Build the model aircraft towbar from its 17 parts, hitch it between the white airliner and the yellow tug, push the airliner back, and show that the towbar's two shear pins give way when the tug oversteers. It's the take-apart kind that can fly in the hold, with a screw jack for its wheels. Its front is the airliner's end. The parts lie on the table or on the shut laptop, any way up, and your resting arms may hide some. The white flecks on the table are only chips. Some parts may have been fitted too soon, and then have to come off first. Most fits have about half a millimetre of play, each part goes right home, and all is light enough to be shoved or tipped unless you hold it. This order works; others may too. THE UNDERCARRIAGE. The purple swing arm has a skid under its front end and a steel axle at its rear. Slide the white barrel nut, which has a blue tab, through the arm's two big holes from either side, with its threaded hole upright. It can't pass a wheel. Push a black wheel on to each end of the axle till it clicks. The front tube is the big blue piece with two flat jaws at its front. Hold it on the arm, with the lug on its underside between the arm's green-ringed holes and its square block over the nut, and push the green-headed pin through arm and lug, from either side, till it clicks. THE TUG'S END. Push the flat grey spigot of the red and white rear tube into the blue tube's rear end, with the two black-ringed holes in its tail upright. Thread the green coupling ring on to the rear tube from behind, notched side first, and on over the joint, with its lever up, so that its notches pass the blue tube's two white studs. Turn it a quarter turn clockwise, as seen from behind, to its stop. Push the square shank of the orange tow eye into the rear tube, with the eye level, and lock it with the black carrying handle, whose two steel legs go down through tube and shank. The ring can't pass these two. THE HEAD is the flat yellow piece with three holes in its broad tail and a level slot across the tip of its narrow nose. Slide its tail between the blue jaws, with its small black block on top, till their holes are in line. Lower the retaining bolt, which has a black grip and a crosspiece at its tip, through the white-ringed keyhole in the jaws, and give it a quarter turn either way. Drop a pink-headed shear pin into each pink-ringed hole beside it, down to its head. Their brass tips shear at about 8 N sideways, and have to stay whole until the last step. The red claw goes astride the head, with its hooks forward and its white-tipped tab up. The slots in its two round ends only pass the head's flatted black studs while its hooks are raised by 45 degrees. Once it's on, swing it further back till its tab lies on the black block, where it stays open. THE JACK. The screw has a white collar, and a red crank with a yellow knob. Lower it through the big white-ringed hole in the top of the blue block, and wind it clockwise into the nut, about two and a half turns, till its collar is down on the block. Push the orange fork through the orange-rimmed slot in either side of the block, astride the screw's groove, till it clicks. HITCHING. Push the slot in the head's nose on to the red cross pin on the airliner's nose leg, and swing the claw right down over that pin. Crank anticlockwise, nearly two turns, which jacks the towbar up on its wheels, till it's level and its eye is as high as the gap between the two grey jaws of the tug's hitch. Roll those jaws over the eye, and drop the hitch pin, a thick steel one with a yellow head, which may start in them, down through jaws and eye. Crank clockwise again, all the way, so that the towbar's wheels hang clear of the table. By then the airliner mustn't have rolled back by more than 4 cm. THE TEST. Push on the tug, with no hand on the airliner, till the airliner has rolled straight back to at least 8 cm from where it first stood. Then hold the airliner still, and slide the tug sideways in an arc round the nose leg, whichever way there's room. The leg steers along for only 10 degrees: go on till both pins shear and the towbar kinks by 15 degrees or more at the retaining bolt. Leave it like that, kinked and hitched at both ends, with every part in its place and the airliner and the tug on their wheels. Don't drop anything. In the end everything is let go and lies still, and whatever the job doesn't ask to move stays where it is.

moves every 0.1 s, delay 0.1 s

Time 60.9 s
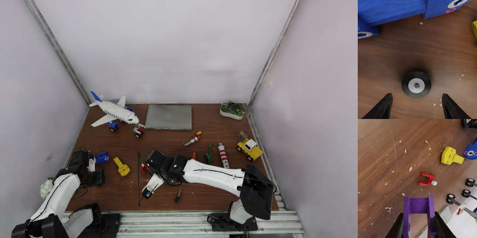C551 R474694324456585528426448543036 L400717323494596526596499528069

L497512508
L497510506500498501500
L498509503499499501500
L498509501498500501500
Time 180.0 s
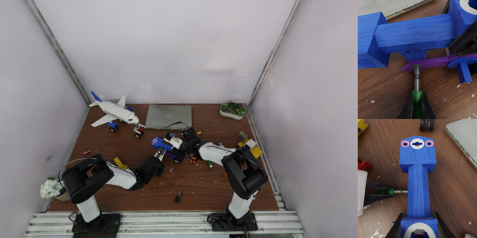C551 R492708363437570533544498590036 L476721355529558576588515455013

L513474516508499492500
L513474517508499492500
L512476515508499492500
L511477514507499492500
L509479513507499493500
L508480511507499493500
L507482510507499493500
L506483509507499493500
L506484509507499493500
L505486508506499494500
R502500501 L505487508506499494500
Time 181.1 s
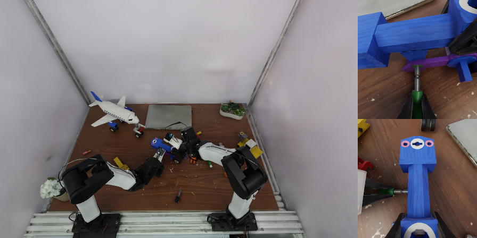C551 R491708362436570532544499590036 L476722354529557576588515455013

R502500502 L504488507506499495500
R502500502 L504488507505499495500
R502500503 L504488508505499495500
R502500503 L505488509505499495500
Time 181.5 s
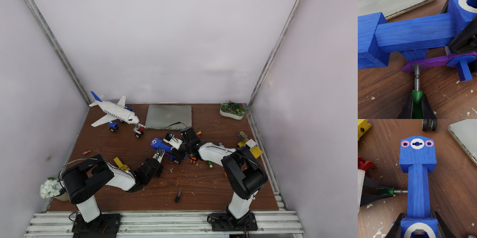C551 R491708362436570531543499590036 L476722354530557577588514455013

R502500503 L505488509505499495500
R502500503 L505488509505499495500
R502500503 L505488509505499496500
R502500503 L505488509505499496500
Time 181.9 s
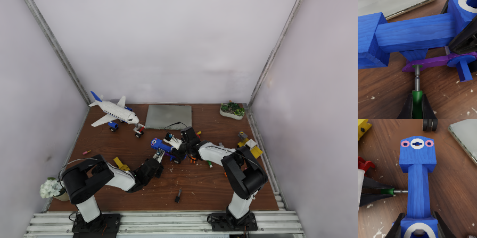C551 R491708362436570531543499590036 L476722353530556577588514455013

R502500503 L505488509504499496500
R502500503 L505489508504499496500
R502500503 L505489508504499496500
R502500502 L505489508504499496500
R502500502 L505489508504499496500
R502501502 L505490507504499496500
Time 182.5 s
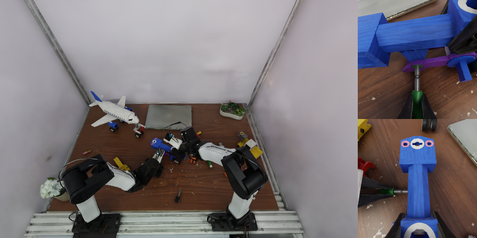C551 R491708362436570532544499590036 L476721354530556577588514455013

R502501501 L505490506503499496500
R502501500 L504491505503499496500
L504491505503499497500
L504492504502499497500
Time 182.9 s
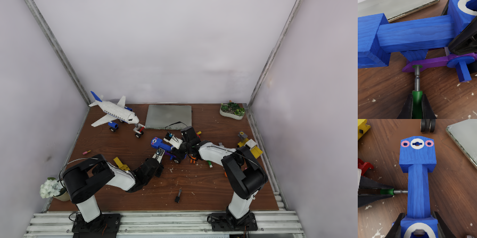C551 R491708363436569532544499590036 L476721355531555578588514455013

R501502499 L504493504502499497500
R501502499 L504493503502499498500
R501502499 L504493503502499498500
R501502499 L504494503
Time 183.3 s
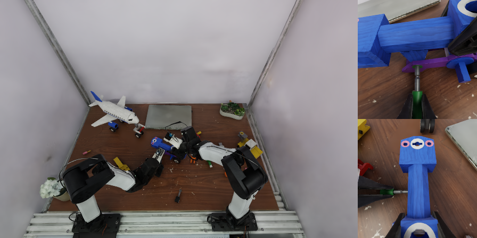C551 R491707363436569533544498590036 L476721355530554578589514456013

R502503498 L503495502
R501503497 L503496501
R501503497 L503496501
R501503497 L502497500
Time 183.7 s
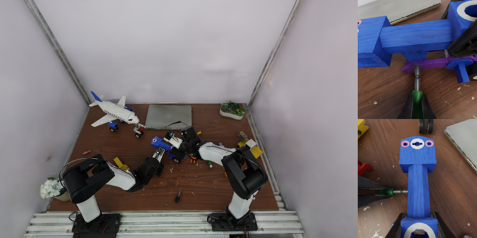C551 R491707364436569534545498589036 L476720355530553579589514457013

R500502497 L502497500
R500502497 L502498500
R500502497 L502498500
R500502497 L501498500
R500502497 L501498499
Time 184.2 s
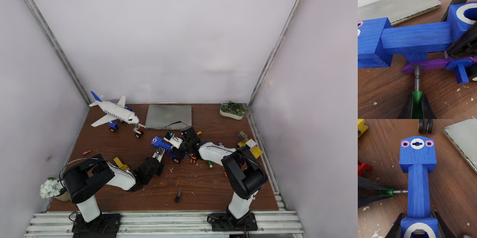C551 R491707364436569534545498589036 L476720355530553579589514457013

R500502497 L500499498
R500502497 L500499497500501499514
R500502498 L500499497
R500498503 L496506492497502503494
R503497510504503500490 L487525483491503510486
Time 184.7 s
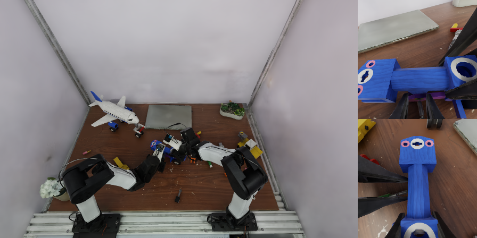C551 R491709360435571528541502591036 L480712359533542584591508460023

R503497510504503500490 L485529482490503511492
R503497510504503500490 L484529482489503512500
R503497510504503500490 L484528482489503512500
R502497509504503500490 L484528482489503512500
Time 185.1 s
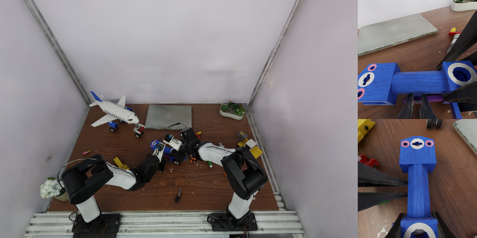C551 R491709360436571528542501591036 L481710360534541585591507460013

R502497509503503500490 L484532482488503513500
R502496509503502500490 L484537481488503514500
R502496508503502500490 L483540480487503514500
R501497507503502500490 L483542479486504515500
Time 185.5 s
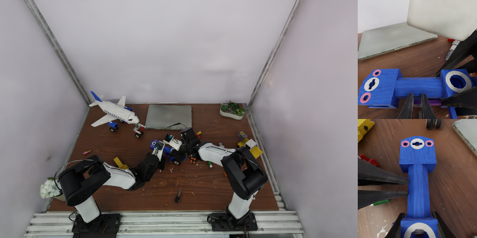C551 R491709360435571529542501591036 L481707360534538586592506461013

R500497507503502500490 L483542479486504515500
R500497506 L483542479486504515500
R499497504 L485539481487504514500
R499497503 L488531485489503512500
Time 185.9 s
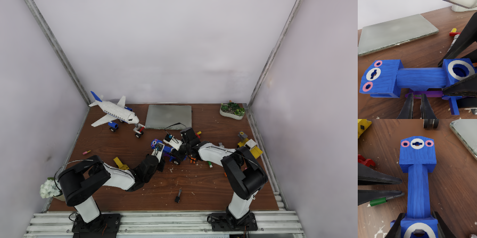C551 R491709361437571531543500590036 L479710358534542584591508460013

R498497502 L491523489492502509500
R499497501 L492517492494501507500
R498498501 L493513495496500506500
R499498501 L495508497497500504500
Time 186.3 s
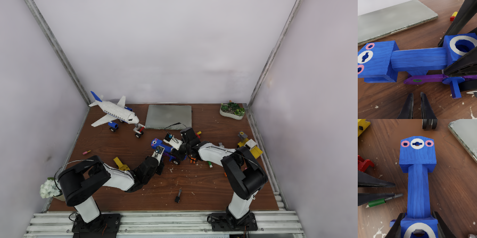C551 R491709362437571532544499590036 L478716356533550580590511457013

R499498501 L497504499499500503500
R499498500 L498502500
hold
hold
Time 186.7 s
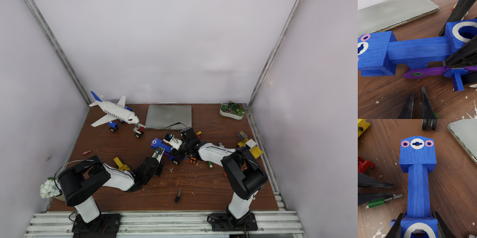C551 R491708362437570532544499590036 L477717355531552579589513456013

hold
R499499500 L496501494499493498505
R499499501 L493502486497487497505
R499498501500501500490 L492502479496484496508
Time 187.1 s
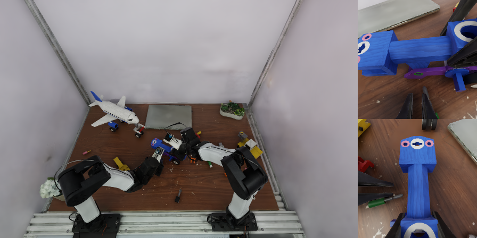C551 R491708362437570532544499590036 L476718354530553580590512458016

R499498501 L493501475496483495506
R498498501 L491502477496483495508
R499498501 L489503481496483496506
R499498502 L489502485497485496500
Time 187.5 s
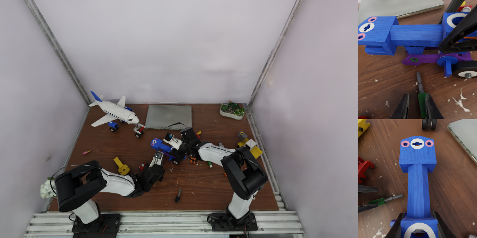C551 R491708362436570532544499590036 L476718347523555580594507468026

R499498502 L493499489499487496506
R499498502 L498495492500490496505
R499498502 L502493494501492496500
R499497502 L504492495501493495500
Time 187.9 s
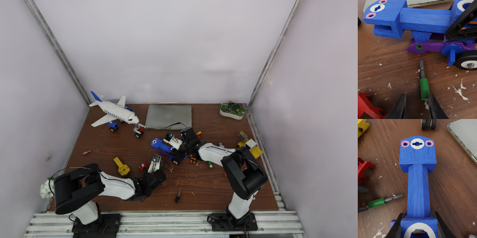C551 R491708362437570532545499590036 L474719342517557580597504476032

R499497502 L505491495501494495500
R499498501 L505492495501495496500
L504493498502496497500
L503493500502496498500
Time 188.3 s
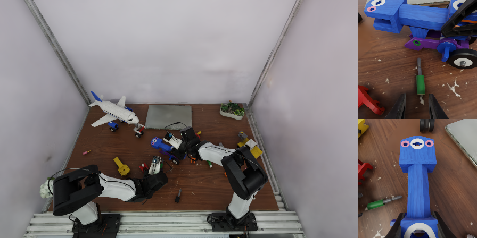C551 R491708363437570533545499589036 L476718340517557580598501479032

L502494501502496498500
L502494501502497499500
L502494501502497499500
L502494501502498499500
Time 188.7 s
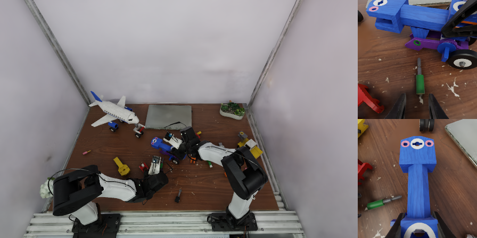C551 R491708363437570533545499589036 L476718340516557581598500481032

L502495501
L500498501
L500499500
hold
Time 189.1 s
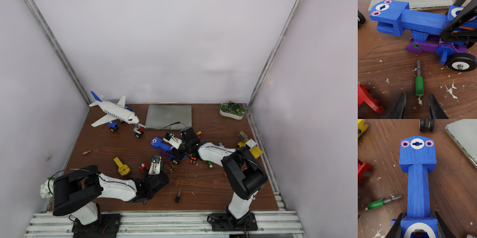C551 R491708363437570533545499589036 L476716340515555582598499482032

hold
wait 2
L505502507503499498500
L508503512506498496500
L509504514506498496500
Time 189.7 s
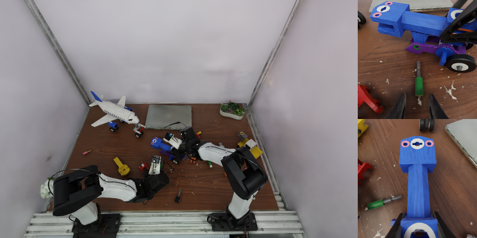C551 R491708363437570533545499589036 L477716341516554583598498483032

L506509512505499498500
L504509511503499499500
L502510510
L501510508502500501500
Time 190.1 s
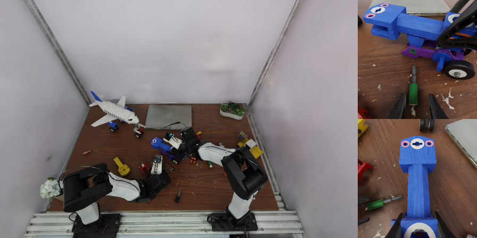C551 R491708363437570533545499589036 L479718343516550585599495484032

L499511507501500502500
L497512507500500503500
L496514507499500504500
L497513506499500504500
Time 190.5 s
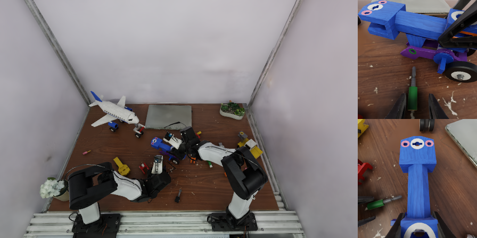C551 R491708363437570533545499589036 L479720345516550585599496485032

L498511504499501503500
L498509503
L498508502
L498509502
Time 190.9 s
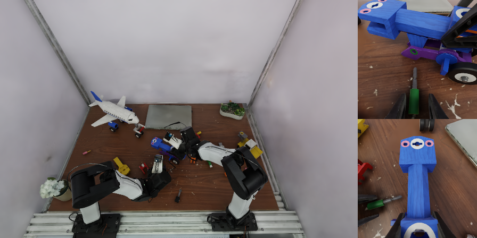C551 R491708363437570533545499589036 L479720346515550586599496485032

L498509501499501503500
L498509500499501503500
L499506499499501502468
L500503500499501500468
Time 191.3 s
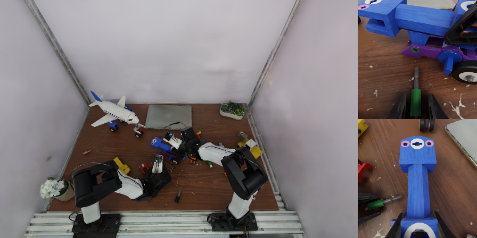C551 R491708363437570533545499589036 L479722346514550585599499485022

L500501500499501500488
L500501499499500500489
L500501498500500500489
L500501498
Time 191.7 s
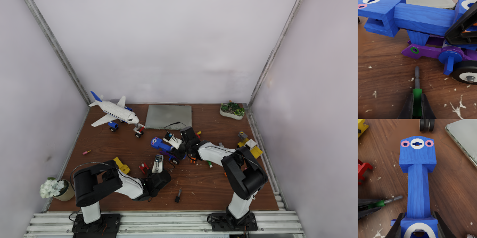C551 R491708363437570533545499589036 L479722346514550585599498484012

L499501498
L499501498
L499501499
hold
L499502499
L499501499
hold
hold
L498501500
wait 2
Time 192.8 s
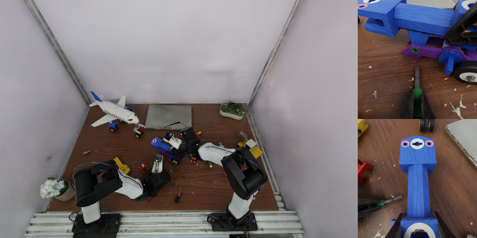C551 R491708363437570533545499589036 L479722346514550585599498484012

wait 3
L499501500499500501514
L499501500499500501507
L499502499500500501505
L501501500
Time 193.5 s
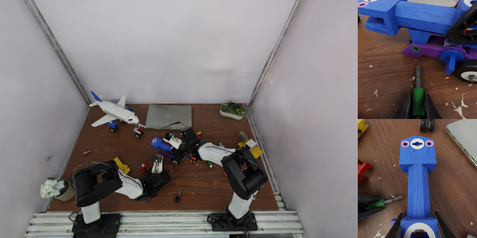C551 R491708363437570533545499589036 L478723346514551585599499485020

L502501500
L502501501
hold
hold
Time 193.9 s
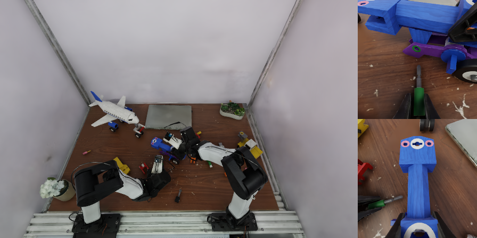C551 R491708363437570533545499589036 L478723346513550586599499485019

L501501500499501500481
L501501500499501500481
L502501500499501500489
L502501499499501500489
